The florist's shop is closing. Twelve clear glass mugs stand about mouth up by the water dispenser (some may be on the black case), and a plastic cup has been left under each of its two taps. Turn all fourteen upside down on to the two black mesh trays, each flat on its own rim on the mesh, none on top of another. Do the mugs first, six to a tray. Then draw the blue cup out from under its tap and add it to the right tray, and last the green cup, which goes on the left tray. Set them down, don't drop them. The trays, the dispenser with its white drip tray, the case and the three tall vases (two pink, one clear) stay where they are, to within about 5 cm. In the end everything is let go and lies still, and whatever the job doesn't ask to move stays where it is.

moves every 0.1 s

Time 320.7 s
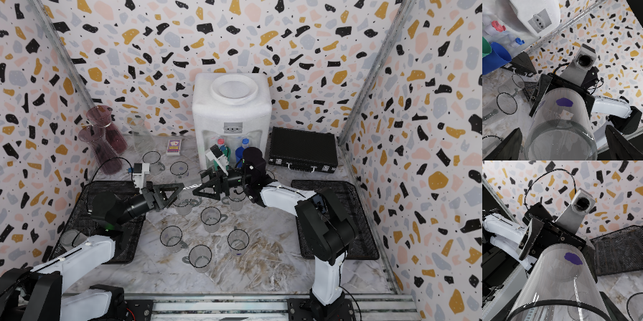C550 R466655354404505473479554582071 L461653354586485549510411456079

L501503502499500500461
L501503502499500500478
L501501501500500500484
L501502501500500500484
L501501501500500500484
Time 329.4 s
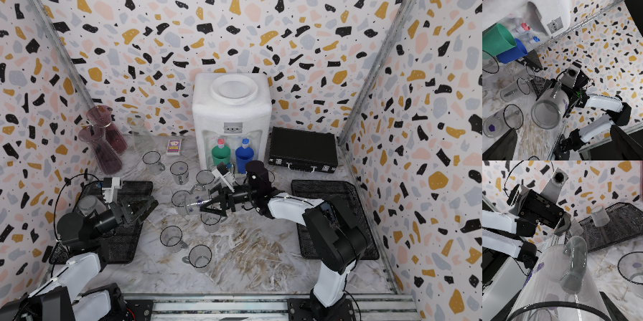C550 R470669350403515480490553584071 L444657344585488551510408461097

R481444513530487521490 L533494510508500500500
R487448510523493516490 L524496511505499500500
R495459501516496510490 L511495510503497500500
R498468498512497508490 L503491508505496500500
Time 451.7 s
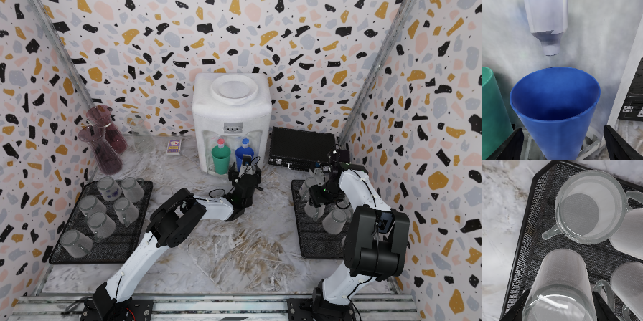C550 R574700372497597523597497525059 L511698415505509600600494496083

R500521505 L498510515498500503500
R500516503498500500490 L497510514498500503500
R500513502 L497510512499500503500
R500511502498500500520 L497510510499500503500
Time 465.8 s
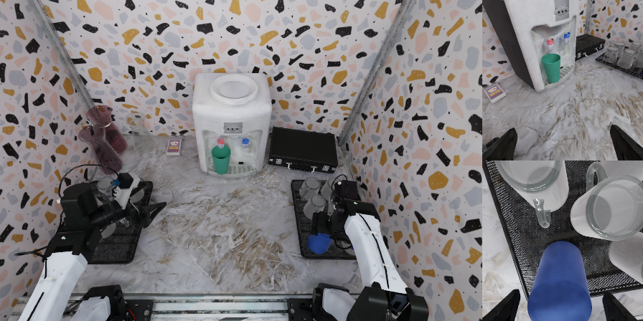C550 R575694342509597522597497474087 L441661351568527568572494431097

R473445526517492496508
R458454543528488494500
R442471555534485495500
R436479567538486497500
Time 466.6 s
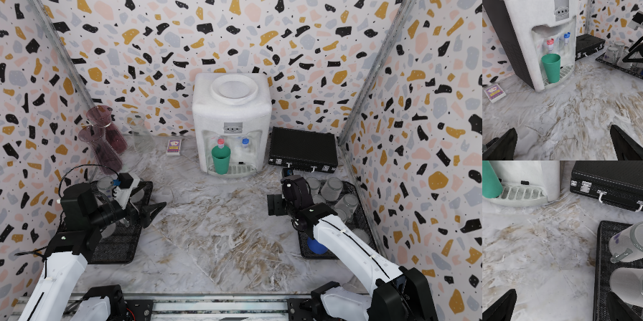C550 R536688370494571570599497512091 L441661351568527568572494431097

R425484559542485511500
R427482553542484513500
R432480546541484515500
R433478540540483516500
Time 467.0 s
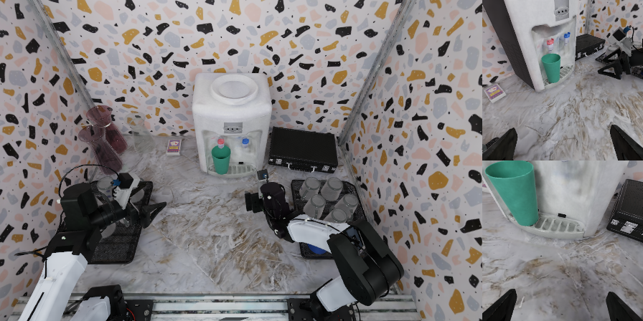C550 R516696384477549584596498527091 L441661351568527568572493431097

R436478536539482518500
R438477534537482519500
R441481542530485516500
R442480553524489513500
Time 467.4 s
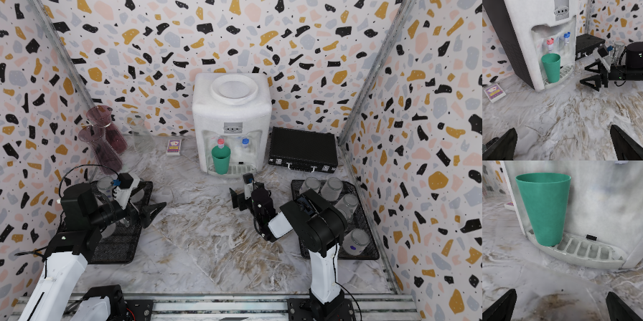C550 R501703395461528588592501540091 L441661351568527568572493431097

R453474549518493511500
R468478537512497507500
R483485518507498504500
R490492508504499502500
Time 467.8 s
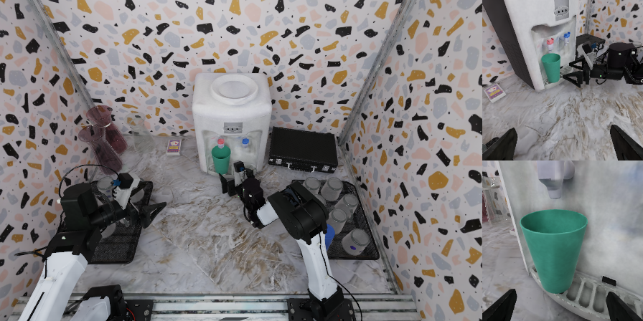C550 R491698407457516589590502543091 L441661351568527568572493431097

R494497503
R494498502
R494498502
R495498502
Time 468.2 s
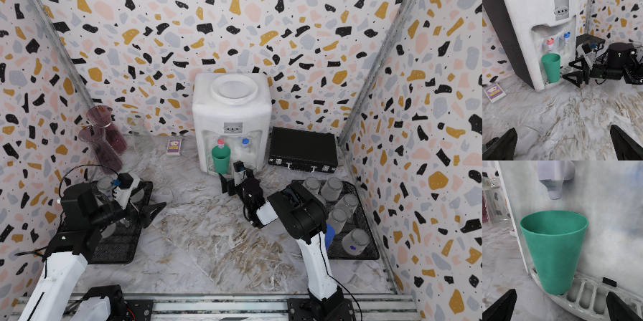C550 R491698407457515589590502543091 L441661351568527568572493431097

R495498501
R496497500
R496496500
R497496500
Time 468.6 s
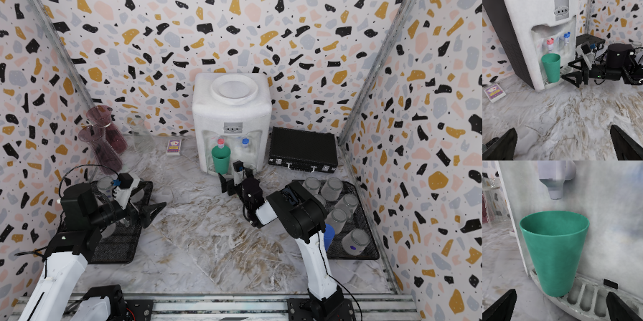C550 R491698408457514589590502543091 L441661351568527568572493431097

R497497499
hold
hold
hold
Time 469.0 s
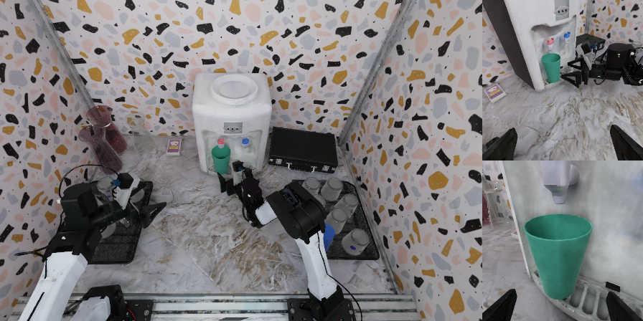C550 R490697407456513589590502544091 L441661351568527568572493431097

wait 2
R498502504
R495502508
R491503513
R489504516
R489507516497500498500
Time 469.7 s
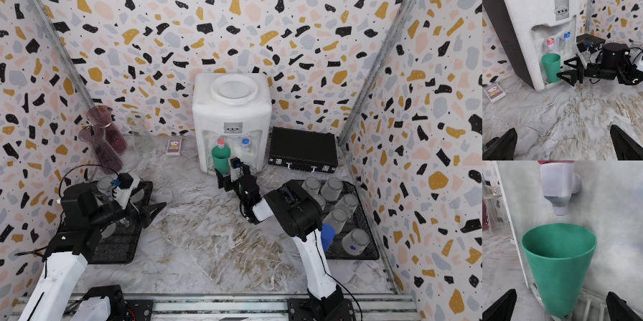C550 R487695412456510589590503544091 L441661351568527568572493431097

R490509515496500498500
R491511513496500497500
R492512513496500497500
R494513511496500497500
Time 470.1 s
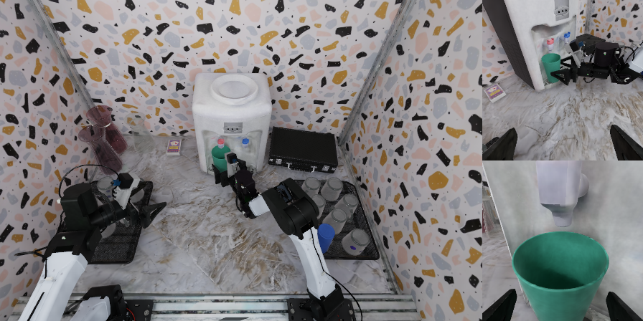C550 R484695416456510589590502544091 L441661351568527568572493431097

R495512510496500498500
R496511509496500498500
R497510508497500498500
R498510507497500498500
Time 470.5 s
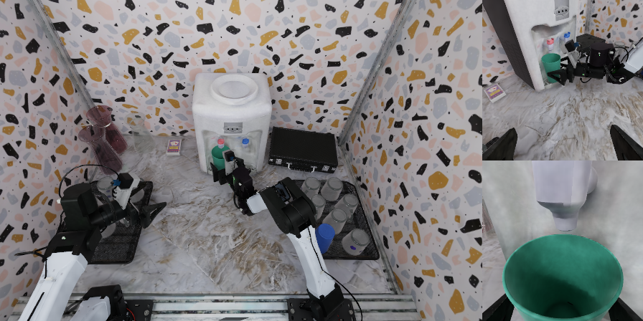C550 R482696419456510589590502544091 L441661351568527568572493431097

R499510505497500498500
R500509504497501498500
R501508503497501498500
R502507503497501498500
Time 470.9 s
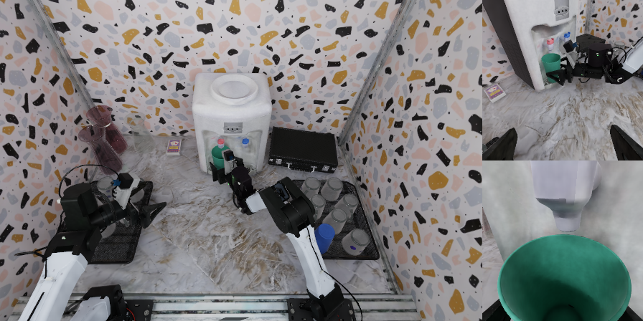C550 R481696420456511589590502544091 L441661351568527568572493431097

R502508502497501498500
R502508502497501498500
R502507502
R502507502
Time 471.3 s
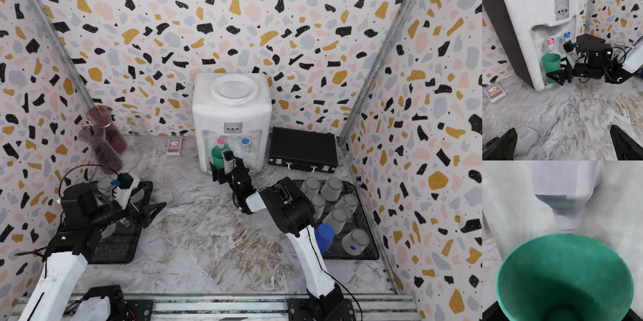C550 R481697420456512589590502544091 L441661351568527568572493431097

R502506501
R502505501
R501503501
R501502501
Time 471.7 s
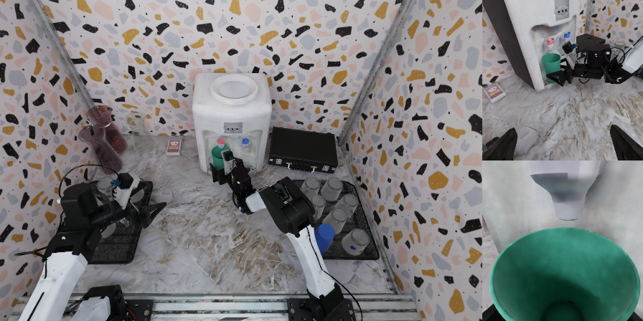C550 R481698420456514589590502544091 L441661351568527568572493431097

hold
hold
R501498501
R501498501
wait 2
R500498500501500501461 L502500500499499499500
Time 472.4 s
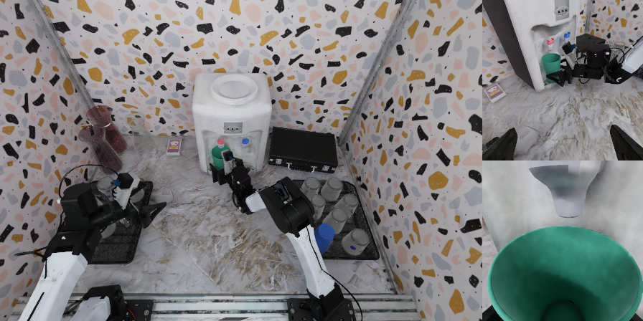C550 R481699420456514589590502544083 L441661351568527568572493431097

R500498500501500501461 L504500500
R500495500500500500478 L511499501494499492500
R500491500500500500484 L518497503490500486500
R504483492502500501484 L525495506483501477500
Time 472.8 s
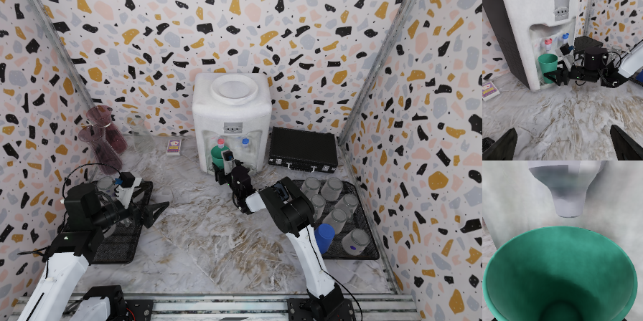C550 R481699420456514589590502544069 L444661351570526567571484432097

R509476484503500502484 L528494508478502471500
R521469460502501508490 L528493508475502467500
R530462442501502514490 L528493507474503466500
R526455437493506533490 L526492500474504465500
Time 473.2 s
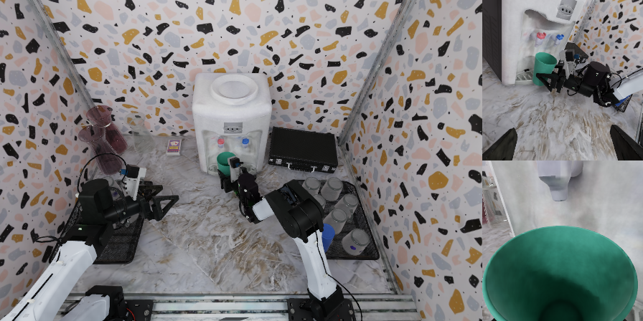C550 R489698408457517588590507543069 L451662354576521561561448441097

R515449441486510551490 L524486494477505465500
R503444447482512561490 L520485486477505466500
R500446450480513563490 L517486482476506466500
R499448452479514563490 L513485477476506466500
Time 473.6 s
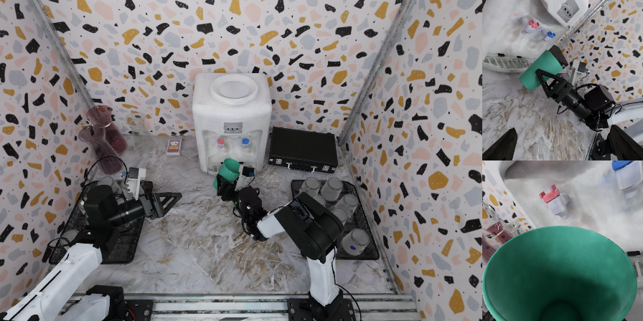C550 R488683390457512590577557529069 L455662351582510556539418458097

R499453453477515561490 L511483474477506466500
R497458452475515559490 L509480475479505467500
R497462451474514557490 L508477477480504468500
R498465450475514552490 L512479490488502479500
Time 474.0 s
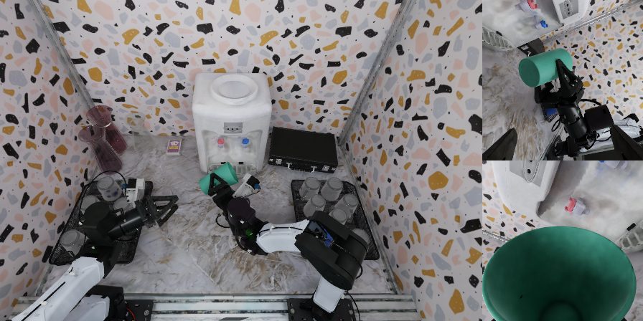C550 R483667374459508591534594507069 L457660345584497554510403478097

R499466451476514547490 L514481501496499489500
R496468459484508531490 L515484507500500495500
R494469466492502517490 L513486508501500498500
R501483481496501507490 L508485507503500498500
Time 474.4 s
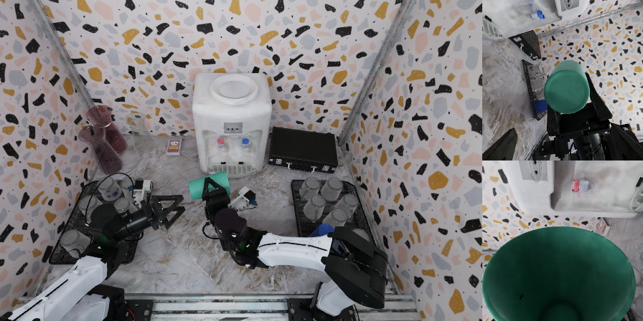C550 R478657361459509591503600491069 L462659344585495552504401483097

R504492490498501502490 L505483505504500499500
R506494496 L502486504504500499500
R506493497 L502487503504500499500
R505491497 L502489503503500499500
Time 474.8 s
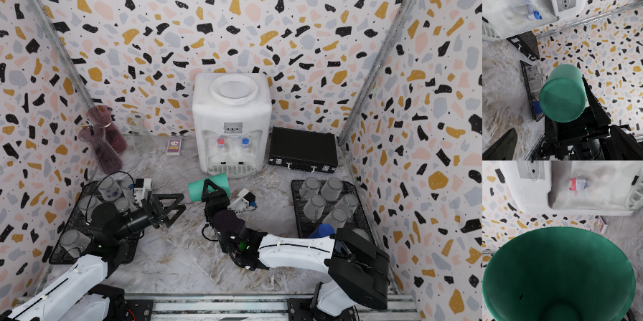C550 R479657360460511591503599490069 L462658345585494552504402482097

R505490497 L502489503503500499500
R504491497 L502489502503500499500
R502494497 L501492501
R500498498 L501496500
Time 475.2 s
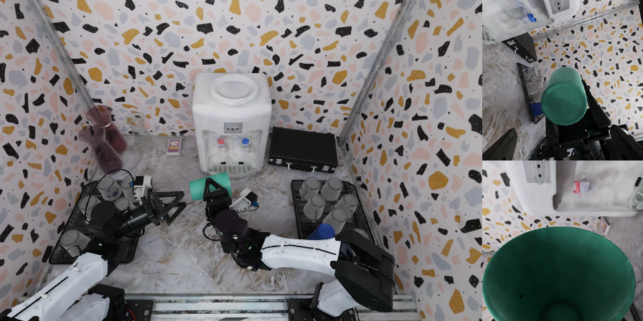C550 R480655360460510591501600490069 L463655345585492552503402480097

hold
hold
hold
hold
L506498509500498500500
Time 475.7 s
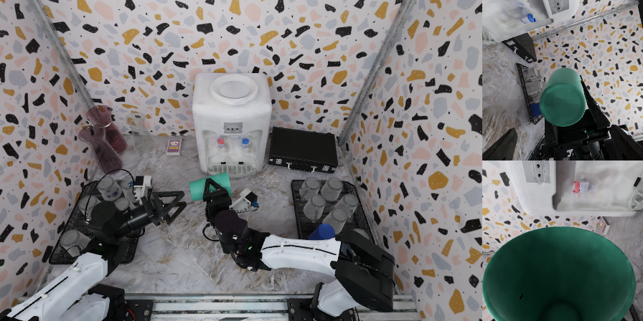C550 R480655359461510591502599490069 L463655345585492552503402480097

L513495519501496500500
L521495524501496500500
L524495525502496500500
L520496518502497500500
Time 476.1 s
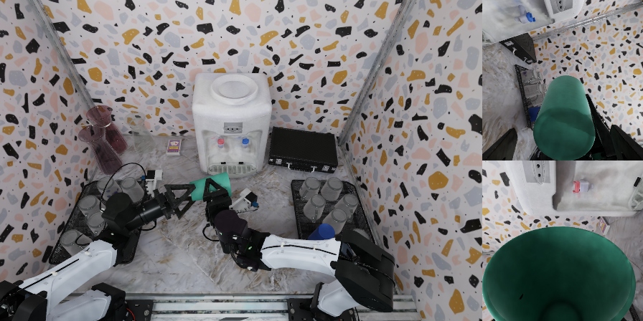C550 R480655359461510591502599490069 L471655351585493552503402482097

L516496512503498500500
L508497506503499500485
L504499502503500501485
L501500501502500501460
